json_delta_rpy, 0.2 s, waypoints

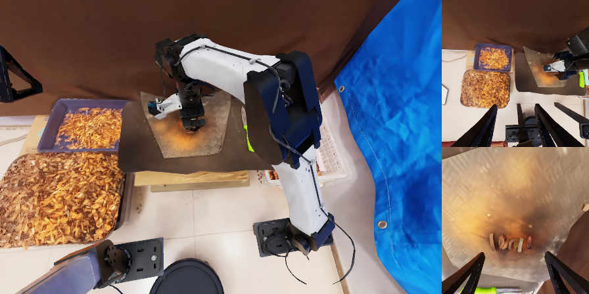R 392 24 50, 5 3 -100, 99 13 5, 94. L 279 272 326, 49 -2 -87, -2 -100 1, 62. Camera 60 8 549, 39 -12 -91, -14 -99 7

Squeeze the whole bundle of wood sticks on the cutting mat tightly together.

{"right": {"position": {"x": -6.1, "y": -4.6, "z": -28.8}, "rotation": {"roll": -2.0, "pitch": 3.1, "yaw": -0.1}}, "left": {"position": {"x": 0.1, "y": 0.1, "z": 0.2}, "grip": 0.66}}
